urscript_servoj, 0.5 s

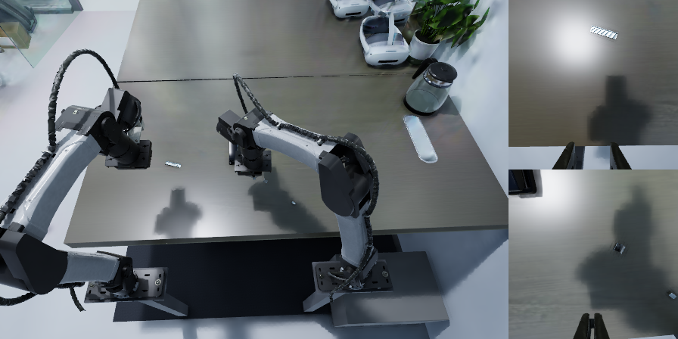R joints 45 115 96 -70 5 48, 285 -47 96, 8 -5 -100, -5 -100 4, 6. L joints -15 78 76 -74 -4 -14, 265 252 200, 26 -1 -96, -1 -100 0, 28. Camera -150 -26 833, 52 -2 -85, -4 -100 1
servoj([0.7871, 2.0038, 1.6751, -1.2187, 0.0884, 0.8354]) # right
rq_move(239) # right
servoj([-0.2556, 1.3539, 1.3349, -1.2936, -0.0633, -0.2412]) # left
rq_move(179) # left

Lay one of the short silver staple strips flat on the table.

servoj([0.6368, 1.8901, 1.4512, -1.2450, -0.0840, 0.6315]) # right
rq_move(253) # right
rq_move(180) # left
